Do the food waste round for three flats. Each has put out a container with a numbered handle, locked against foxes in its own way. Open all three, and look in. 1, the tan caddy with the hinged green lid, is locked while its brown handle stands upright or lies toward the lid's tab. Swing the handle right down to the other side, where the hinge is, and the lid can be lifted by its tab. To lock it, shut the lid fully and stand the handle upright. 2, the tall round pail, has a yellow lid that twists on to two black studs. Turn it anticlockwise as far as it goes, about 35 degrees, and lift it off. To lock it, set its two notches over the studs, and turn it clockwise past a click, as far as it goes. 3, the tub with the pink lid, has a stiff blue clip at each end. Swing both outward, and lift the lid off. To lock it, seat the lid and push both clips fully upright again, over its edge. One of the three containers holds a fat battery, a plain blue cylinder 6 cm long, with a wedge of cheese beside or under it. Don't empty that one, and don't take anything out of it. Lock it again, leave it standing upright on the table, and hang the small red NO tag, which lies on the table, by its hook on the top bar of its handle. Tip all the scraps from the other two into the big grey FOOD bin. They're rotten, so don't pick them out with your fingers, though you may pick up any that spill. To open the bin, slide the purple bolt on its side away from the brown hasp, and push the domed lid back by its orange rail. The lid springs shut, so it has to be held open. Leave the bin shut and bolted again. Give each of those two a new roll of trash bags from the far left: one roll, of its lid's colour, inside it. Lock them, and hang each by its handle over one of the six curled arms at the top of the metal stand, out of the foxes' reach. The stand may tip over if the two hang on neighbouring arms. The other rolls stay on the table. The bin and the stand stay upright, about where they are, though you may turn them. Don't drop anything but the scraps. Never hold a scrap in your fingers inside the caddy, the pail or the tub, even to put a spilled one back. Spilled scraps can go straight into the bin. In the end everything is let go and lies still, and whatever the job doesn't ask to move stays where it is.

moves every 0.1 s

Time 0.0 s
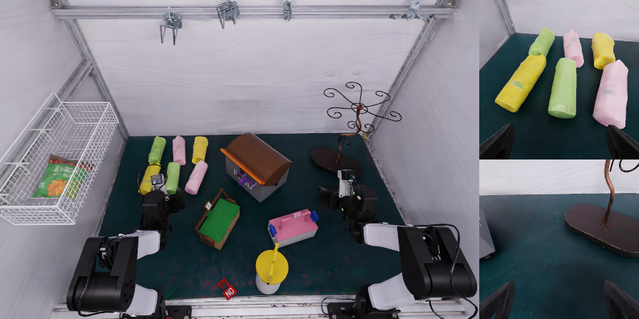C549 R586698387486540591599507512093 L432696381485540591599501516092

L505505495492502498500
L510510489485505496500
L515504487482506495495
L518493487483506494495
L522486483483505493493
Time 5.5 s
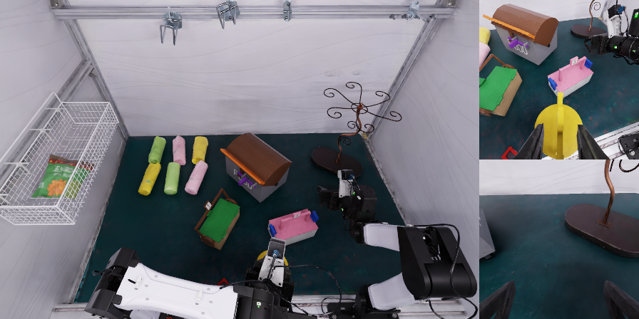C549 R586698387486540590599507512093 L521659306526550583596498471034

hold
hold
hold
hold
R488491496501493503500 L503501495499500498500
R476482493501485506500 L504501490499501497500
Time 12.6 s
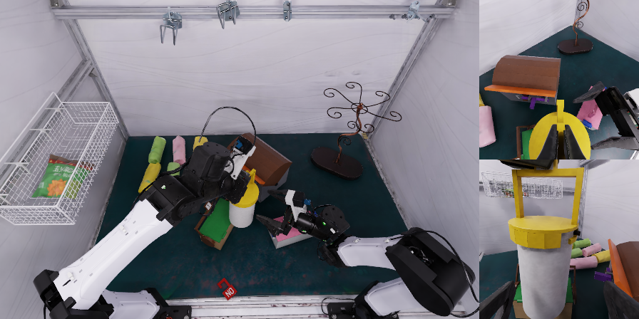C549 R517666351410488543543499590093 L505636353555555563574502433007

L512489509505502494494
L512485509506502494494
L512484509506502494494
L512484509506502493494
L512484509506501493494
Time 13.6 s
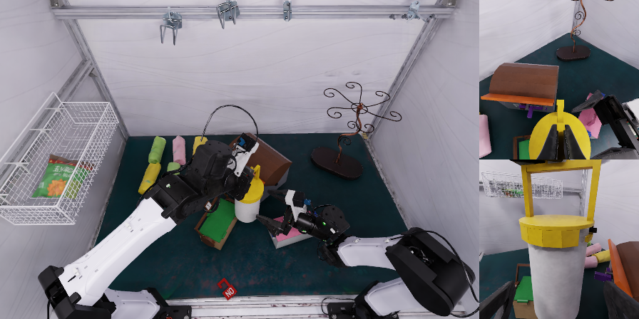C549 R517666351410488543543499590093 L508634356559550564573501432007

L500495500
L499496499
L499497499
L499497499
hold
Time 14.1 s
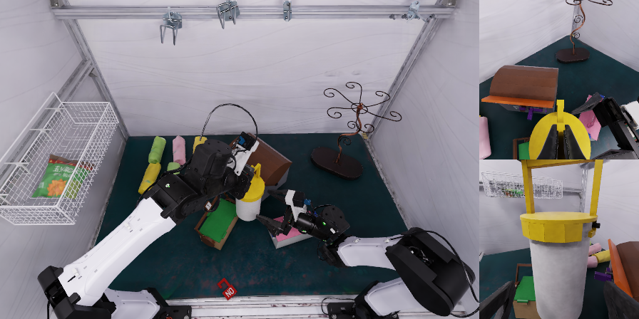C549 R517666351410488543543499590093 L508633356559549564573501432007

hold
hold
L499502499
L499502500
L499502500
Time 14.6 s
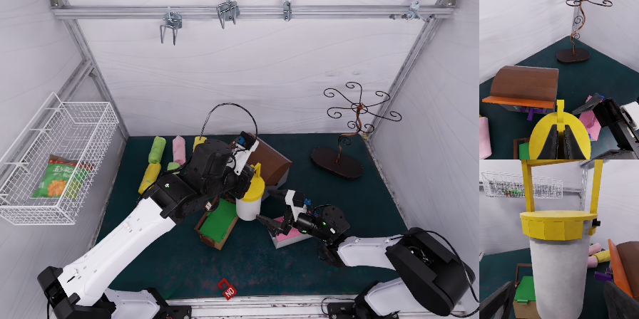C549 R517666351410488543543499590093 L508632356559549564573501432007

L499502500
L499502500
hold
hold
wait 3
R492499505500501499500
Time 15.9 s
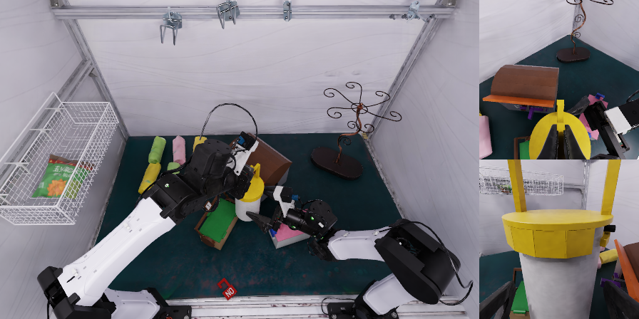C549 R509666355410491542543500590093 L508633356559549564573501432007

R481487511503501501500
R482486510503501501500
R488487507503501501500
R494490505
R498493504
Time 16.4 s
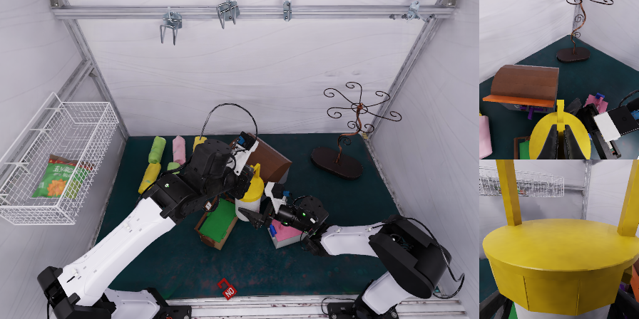C549 R504664356410490542543499590093 L508633356559549564573501432007

R498493504
R498493504
R498493504
R499493503502500501471
R499494502501500501471
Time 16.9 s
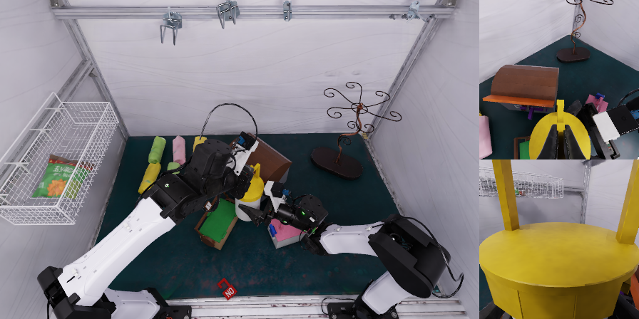C549 R503663357410490543543498590079 L508633356559549564573501432007

R500497501501500501485
R500497500501500501485
R500497501501500501485
R500497500
R500497500
R500497499 L496500503500492499494
R501497500 L492501506500484499494
R500497500 L489501507500478499494
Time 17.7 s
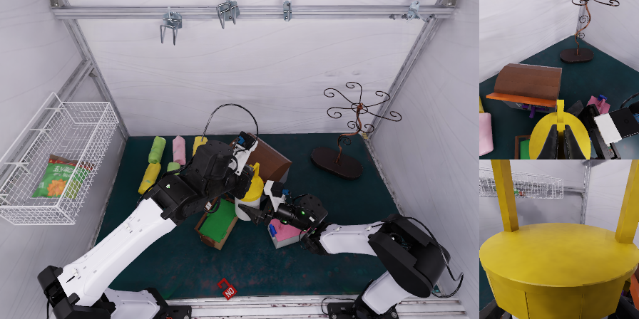C549 R503663357410489543543498590079 L507633356555549568577501437007

R500498500 L488501507500475499494
L486502507500473499494
L485502507499471499494
R501498500 L485502506499471500494
R501498499 L485502505499472501494
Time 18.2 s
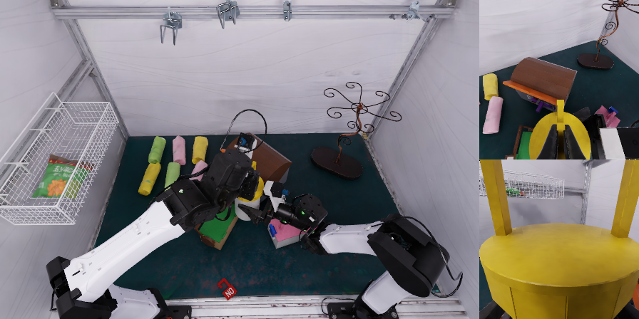C549 R503663357410489542543497590079 L506632356536548580591500459007

L485503503500473501494
L485504502500474501494
L485504501500475502494
L486505500499477502494
L488505499499479502494
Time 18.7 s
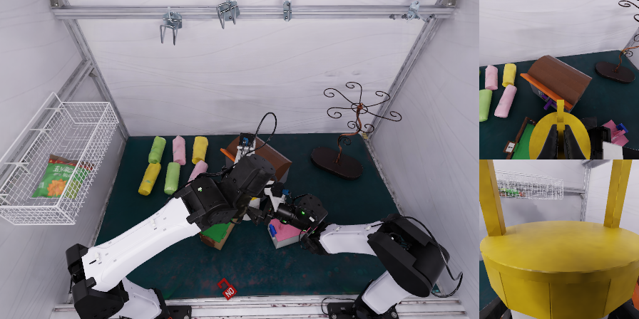C549 R503663357410489543543498590079 L506631357516547587598498483007

L490508498498482503494
L495510498498488504494
L500509499498493504494
L501509498498496504494
L500508498498497504494
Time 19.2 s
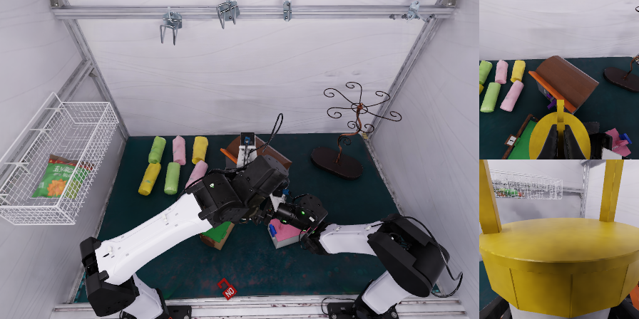C549 R503663358411489543544498590079 L506631357507547588600498493007

L500509498498498504494
L500508498498498503494
L499505497498502504494
L499501496498506504494
L497495495497506506494
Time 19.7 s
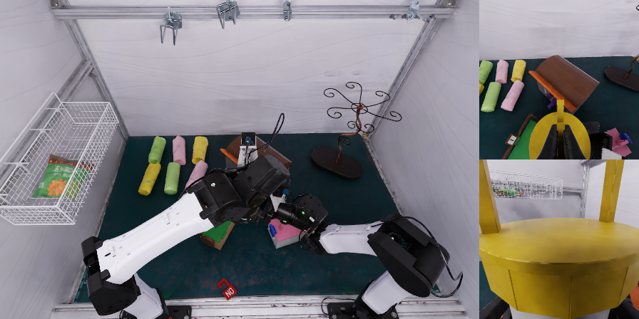C549 R503663358411489543544498590079 L506631357507548587600499492007

L495489495497505506494
L493486495497503506494
L494494497497502506494
L495506498496501509494
L496510500496501509494
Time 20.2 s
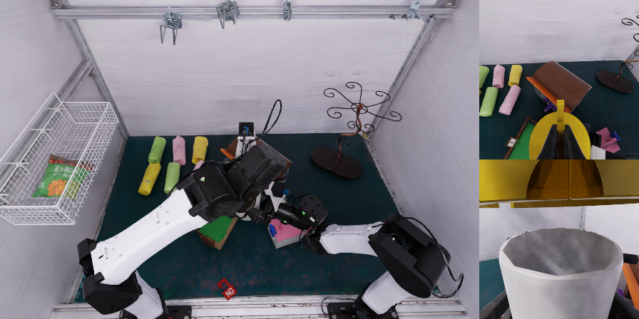C549 R503663357410489543543498590079 L506622356512547588599495489007

L497507500497501508494
L497504500498500506494
L497504500498500506494
L496507500498500506494
L496509500498500506494
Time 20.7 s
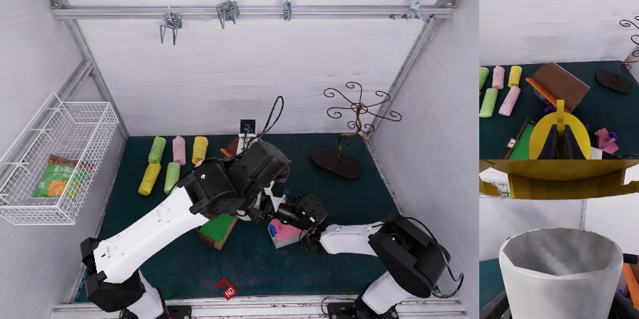C549 R503663357410489543543498590079 L507621356512546588599495489007

L496509500498500506494
L496509500498500506494
L496509500498500506494
L496509500498500506494
L496509500498500506494
L497508500498500506494
L498507500498500504494
L499505500499500503494
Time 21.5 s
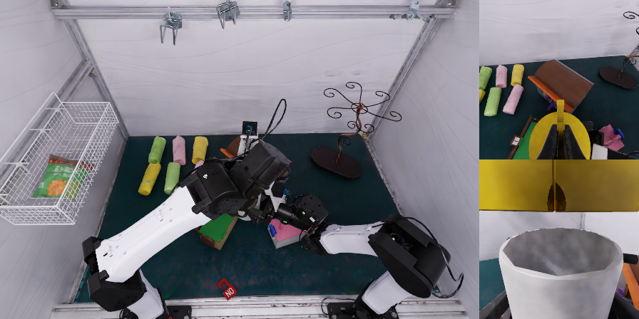C549 R503663357410489543543498590079 L506623356510549587599500488007

L499502500
hold
hold
L486499493
L473499485499499501494
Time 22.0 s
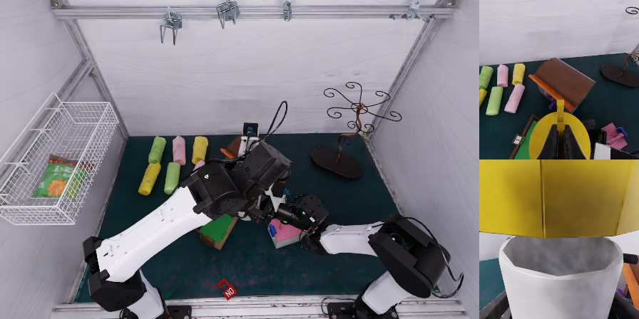C549 R503663357410489543543498590079 L505625355509550586599502488007

L466497481
L460489478
L462490478
L467494481
L475497486
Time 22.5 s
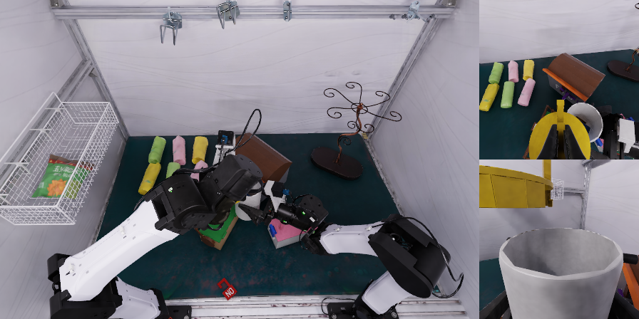C549 R503663357410489543543498590079 L492623348509550586599502488007

R499506501502500494490 L480498489
R499511501503500488490 L483498491
R498513501504500485490 L484496491501499498494
R498506500504500489490 L488496493502499497494
R498498500506499491490 L491496495502499497494
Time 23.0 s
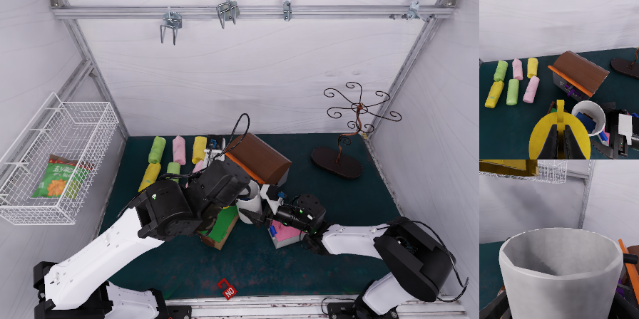C549 R504669357410501543543491590079 L487623345509550586599502488007

R498493501508499491490 L495496497
R498485501509499494490 L498496499
R498479501508499498490 L498496499
R497478501507499501490 L498496499
R497478502505499502490 L498496499
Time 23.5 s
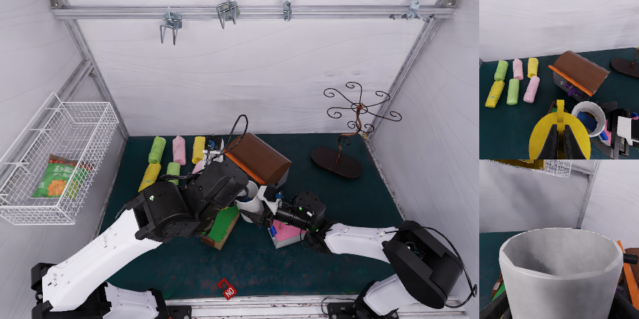C549 R504669357410505543541483589079 L487623345509550586599502488007

R497479502505499503490 L498496499
R497479502505499503490 L498497500
R498480501504499503490 L499498500
R498480501504499503490
R498481501504499503490
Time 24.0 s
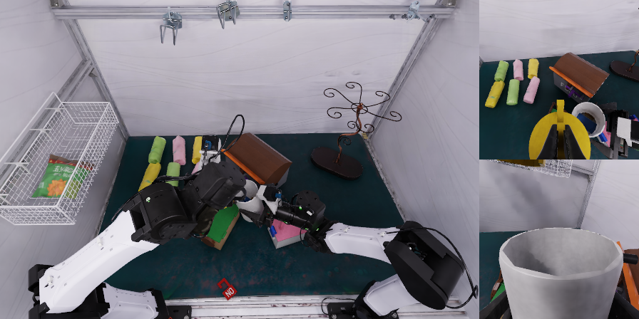C549 R504668357410505543541483589079 L486622345509549587599501489007

R498481502504499503490
R498484501504499503490
R499490501502500502490
R500496501
hold
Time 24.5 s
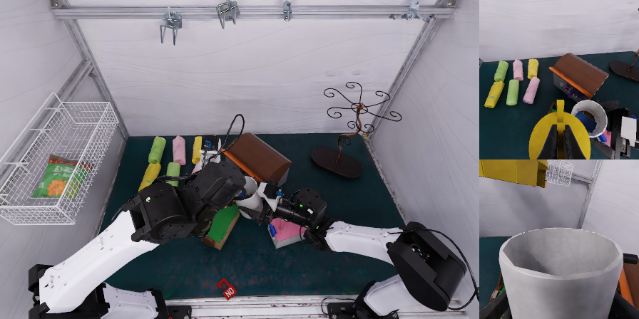C549 R503663357409502542541481589079 L486622345509549587599500489007

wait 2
R491493492497497508490
R481487484494495515490
R473489476491492518490
R468499471488489517490
R473512478488491510490
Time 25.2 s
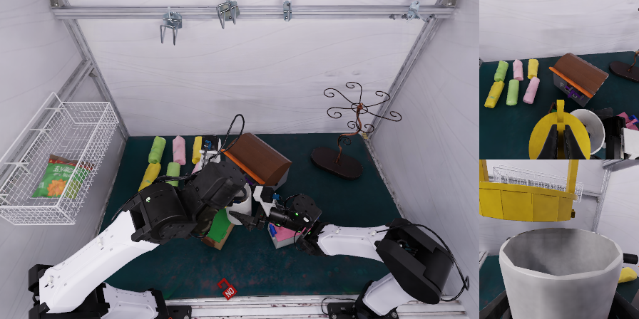C549 R494660349406490533533492594080 L486622345509549587599500489007

R480519485490494504490
R489515493493498501490 L498505498495495496494
R494511498495500500490 L495509495490490491494
R497509501496501500490 L500509498490490490494
R498509502497501500490 L504507501491493492494
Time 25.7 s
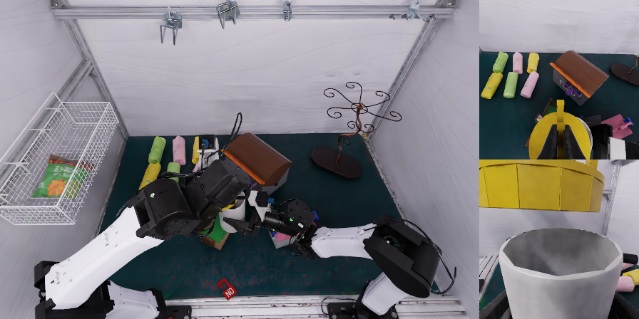C549 R491662346405489529529497596080 L486623345507552585600493496007

R498509502497501500490 L505506502493496495494
R498510502497501499490 L504505504495498497494
R498510501497501499490 L501505505496499498494
R499507500 L500505507497499499494
R499505500 L502505508
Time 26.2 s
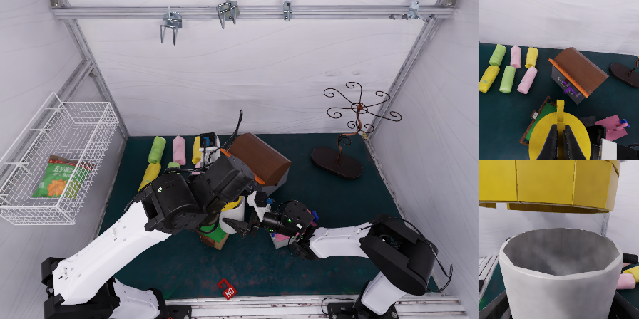C549 R490663346405490530530499595080 L487624346506555583599489500007

R500503500 L505505509499499499494
R501503500 L506506509
R501502499 L505506507
L503506506
R501502499 L502505504
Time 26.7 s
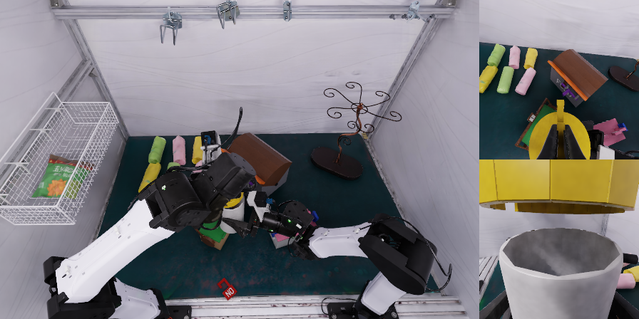C549 R490663346405490530530499595080 L488624348506554584599487501007

R501502499 L502505503
R501502499 L502505502
R501502499 L501505502
L501505502
L501503501
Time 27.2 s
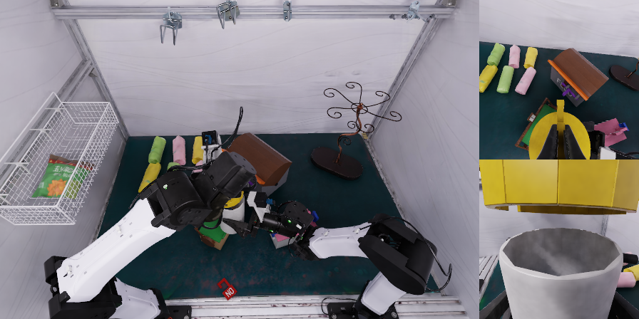C549 R490664346405490530530500595080 L488625349506555583599488501007

L501502501
hold
hold
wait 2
L502502501
L503506502500501498494
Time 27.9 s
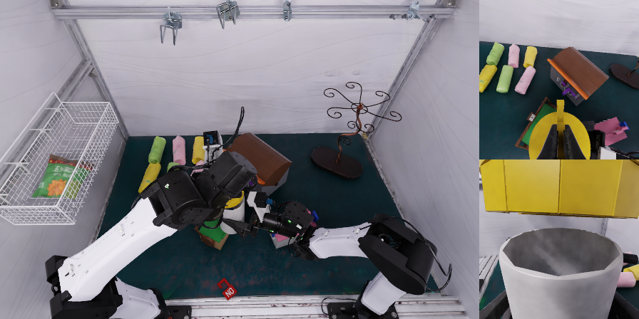C549 R490664346405490530530500595080 L489626349506556583599489500007

L504509502
L502509501
L499504499500501498494
L496502498
R499497500 L496500498
